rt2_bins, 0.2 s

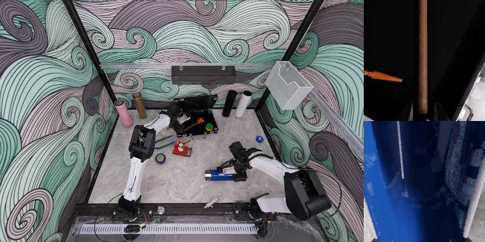R 181 -241 33, 0 1 -100, 100 2 0, 65. L 499 61 56, 29 -40 -87, -81 -58 -1, 24. Camera -131 56 876, 65 0 -76, 0 -100 -1

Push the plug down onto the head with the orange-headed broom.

0 128 128 128 128 128 128 126 128 127 124 128 127 127 194
